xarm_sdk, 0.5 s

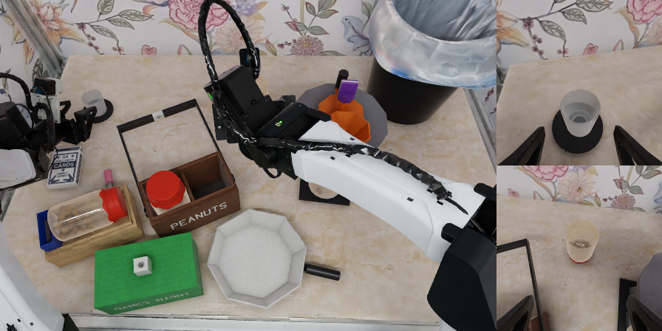R 425 11 197, 79 6 -61, 10 -99 3, 93. L 536 432 63, 92 -25 -31, -27 -96 0, 70. Camera 3 -1 710, 51 3 -86, 3 -100 -2
right.set_servo_cartesian([424.8, 10.9, 196.6, 176.9, -52.3, 8.2])
right.set_gripper_position(836)
left.set_servo_cartesian([536.2, 432.2, 63.3, -179.7, -71.9, -15.6])
left.set_gripper_position(630)

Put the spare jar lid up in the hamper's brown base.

right.set_servo_cartesian([477.8, 25.4, 144.2, 179.5, -58.3, -9.8])
right.set_gripper_position(843)
left.set_servo_cartesian([536.0, 432.1, 63.3, -179.9, -71.8, -15.5])
